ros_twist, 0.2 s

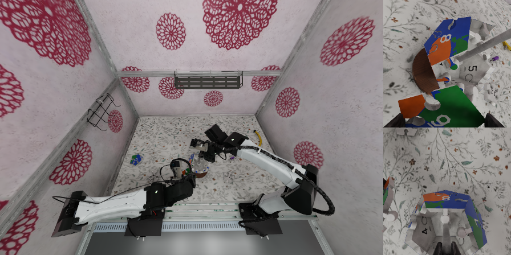R 238 8 199, 12 53 -84, 98 -22 0, 10. L 147 77 144, 68 -40 -61, -4 -86 51, 76. Camera -56 59 799, 64 0 -77, 0 -100 0

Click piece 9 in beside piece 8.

right_twist: {linear: {x: 0.002, y: 0.000, z: 0.000}, angular: {x: 0.00, y: 0.00, z: 0.00}}
right_gripper: {position: 0.000}
left_twist: {linear: {x: 0.002, y: -0.002, z: -0.020}, angular: {x: -0.25, y: -0.03, z: 0.10}}
left_gripper: {position: 0.036}
